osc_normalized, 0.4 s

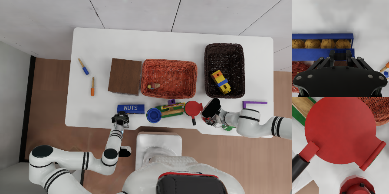R 255 -222 82, 0 0 -100, 81 -58 0, 48. L 244 249 64, 49 2 -87, -5 100 -1, 22. Camera 275 115 955, 8 1 -100, 5 -100 -1

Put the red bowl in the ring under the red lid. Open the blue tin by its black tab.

[0.000, 0.000, 0.000, 0.000, 0.000, 0.000, 0.89, 0.037, 0.001, 0.028, -0.005, 0.192, -0.007, 1.00]
